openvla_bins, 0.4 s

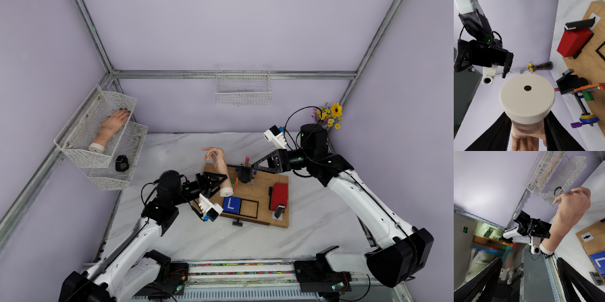R 93 46 620, -99 17 2, 4 14 99, 80. L -15 104 691, 91 -25 33, -15 55 83, 46. Camera 883, 1 -63 -77

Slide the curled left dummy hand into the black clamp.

128 128 128 128 128 128 215 143 128 114 164 156 139 0
